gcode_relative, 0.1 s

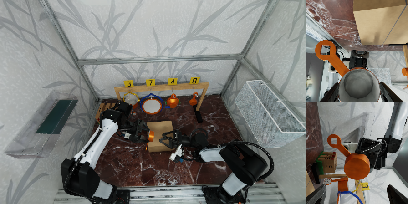R 243 10 215, 10 98 16, -12 -15 98, 90. L 255 94 231, -11 -76 -64, 99 -10 -4, 61. Camera -54 50 869, 65 1 -76, -2 -100 -3

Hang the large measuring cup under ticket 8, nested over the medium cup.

T1 G91 G1 X2.2 Y6.4 Z2.4 A0.4 B-0.1 C-0.7 S90.5
T2 G91 G1 X0.0 Y0.0 Z0.0 A0.0 B0.0 C0.0 S20.5
